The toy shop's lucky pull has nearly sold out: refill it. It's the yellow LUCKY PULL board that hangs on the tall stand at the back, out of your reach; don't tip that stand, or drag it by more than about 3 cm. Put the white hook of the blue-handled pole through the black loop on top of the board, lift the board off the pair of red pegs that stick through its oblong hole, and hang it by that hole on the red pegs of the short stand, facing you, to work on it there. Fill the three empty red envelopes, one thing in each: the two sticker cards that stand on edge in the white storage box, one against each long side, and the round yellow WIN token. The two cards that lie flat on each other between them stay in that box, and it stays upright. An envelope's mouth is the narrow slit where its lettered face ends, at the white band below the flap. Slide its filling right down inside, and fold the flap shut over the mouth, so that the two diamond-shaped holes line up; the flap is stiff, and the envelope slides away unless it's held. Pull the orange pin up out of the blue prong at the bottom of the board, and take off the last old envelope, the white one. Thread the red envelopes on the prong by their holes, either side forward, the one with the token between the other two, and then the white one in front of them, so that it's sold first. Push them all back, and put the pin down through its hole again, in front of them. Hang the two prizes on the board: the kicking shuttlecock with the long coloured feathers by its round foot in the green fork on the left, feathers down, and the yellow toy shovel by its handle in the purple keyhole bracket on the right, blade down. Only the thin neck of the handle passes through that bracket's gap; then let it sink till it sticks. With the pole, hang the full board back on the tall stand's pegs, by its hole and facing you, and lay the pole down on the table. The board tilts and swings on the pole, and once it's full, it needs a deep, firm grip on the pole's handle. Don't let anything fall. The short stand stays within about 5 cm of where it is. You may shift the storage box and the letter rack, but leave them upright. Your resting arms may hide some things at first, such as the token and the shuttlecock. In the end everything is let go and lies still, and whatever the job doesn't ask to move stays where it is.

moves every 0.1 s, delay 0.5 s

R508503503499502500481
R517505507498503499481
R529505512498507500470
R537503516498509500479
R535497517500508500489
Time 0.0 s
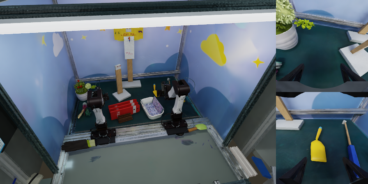C539 R561745559484545588598500518093 L412743534482546587596489526094

R533495517502507500489
R529497514502506500490
R526498513502505500494
R521495513503504499500
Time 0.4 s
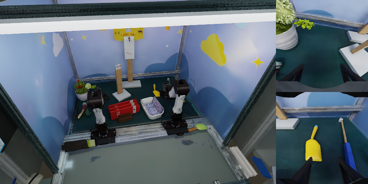C539 R568748560490547588599500512060 L412743534482546587596489526094

R517492513504503499500
R510491512504501499500
R509492510504501500500
R508493510504501500500
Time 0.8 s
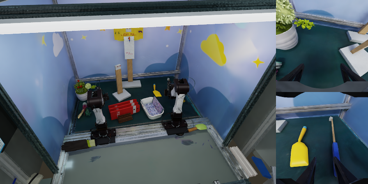C539 R579749563499549587600501501045 L412743534482546587596489526094

R509494509503501500500
R510494509503502500500
R510493510503502500500
R510495509503502500500
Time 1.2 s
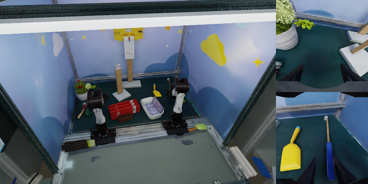C539 R584750565502549587600500497045 L412743534482546587596489526094

R508496508
R505495507
R502492508504500499500
R501491508504499499500
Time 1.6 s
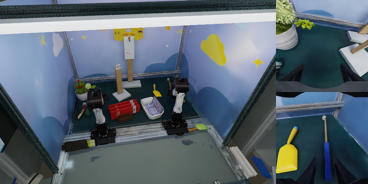C539 R587750565504550587600501495045 L412743534482546587596489526094

R501491508504499500500
R501492507503499500500
R501495505
R501498502
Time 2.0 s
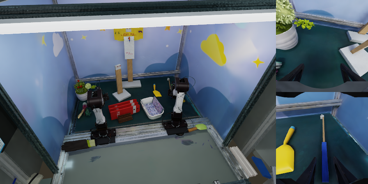C539 R589751565506550586600501493045 L412743534482546587596489526094

hold
hold
hold
hold
